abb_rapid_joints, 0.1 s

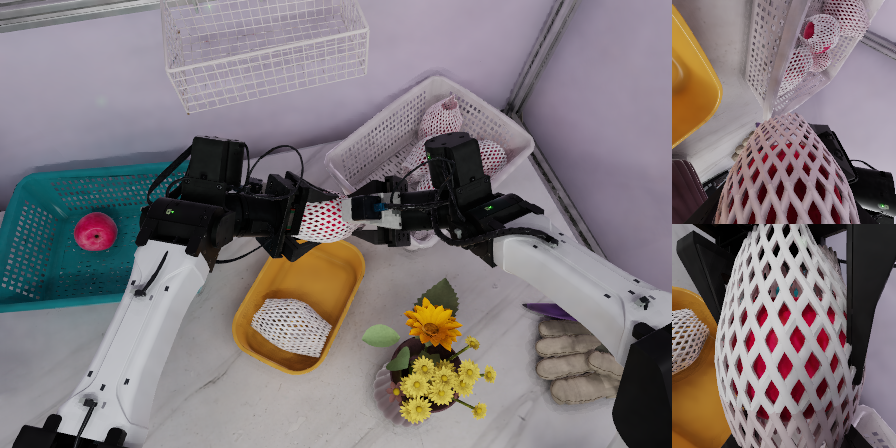R joints 11 110 82 -12 -46 -60, 471 -91 173, 38 81 -44, 88 -19 43, 48. L joints -25 136 132 -48 47 -78, 464 -49 199, 8 -85 -53, 54 -41 73, 68. Camera 155 13 759, 46 -12 -88, -25 -97 0
T_ROB_R: MoveAbsJ [10.8,110.2,81.8,-11.6,-46.4,-60.2], vmax, fine, tool0;
T_ROB_R: g_MoveTo 48.2;
T_ROB_L: MoveAbsJ [-25.1,135.8,132.1,-47.7,47.1,-78.4], vmax, fine, tool0;
T_ROB_L: g_MoveTo 67.6;

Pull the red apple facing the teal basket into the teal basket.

T_ROB_R: MoveAbsJ [10.8,110.2,81.6,-11.5,-46.8,-60.2], vmax, fine, tool0;
T_ROB_R: g_MoveTo 37.9;
T_ROB_L: MoveAbsJ [-25.0,135.6,132.2,-47.6,46.9,-77.8], vmax, fine, tool0;
T_ROB_L: g_MoveTo 58.4;
